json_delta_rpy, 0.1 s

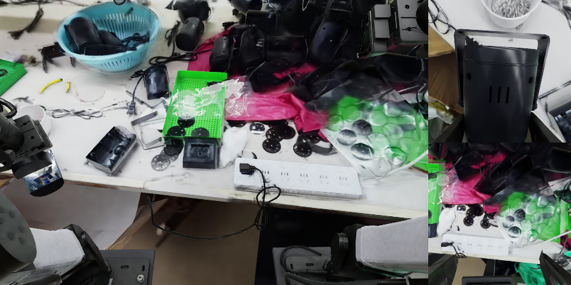R 275 -281 302, 46 -2 -89, -2 -100 1, 92. L 217 390 97, 26 22 -94, 59 -80 -2, 67. Camera -91 9 565, 59 -1 -81, -1 -100 0

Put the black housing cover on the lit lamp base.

{"left": {"position": {"x": -0.4, "y": -0.2, "z": -4.9}, "rotation": {"roll": -0.8, "pitch": 0.8, "yaw": 0.0}, "grip": 0.62}}
